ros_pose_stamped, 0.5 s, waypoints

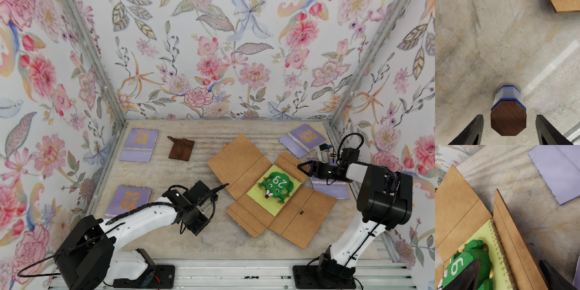R 411 -323 63, 55 63 -56, 26 -76 -60, 63. L 173 132 56, 17 -17 -97, -73 -69 0, 56. Camera -136 65 878, 64 -1 -77, 0 -100 1
right_pose: {position: {x: 0.4114, y: -0.3231, z: 0.0631}, orientation: {x: -0.882, y: -0.020, z: -0.317, w: 0.348}}
right_gripper: {position: 0.0625}
left_pose: {position: {x: 0.1734, y: 0.1321, z: 0.0563}, orientation: {x: 0.912, y: -0.392, z: 0.112, w: 0.047}}
left_gripper: {position: 0.0564}

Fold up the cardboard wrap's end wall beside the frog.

right_pose: {position: {x: 0.3954, y: -0.3112, z: 0.0831}, orientation: {x: -0.868, y: -0.162, z: -0.366, w: 0.293}}
right_gripper: {position: 0.0507}
left_pose: {position: {x: 0.1754, y: 0.1321, z: 0.0563}, orientation: {x: 0.912, y: -0.390, z: 0.121, w: 0.048}}
left_gripper: {position: 0.0572}
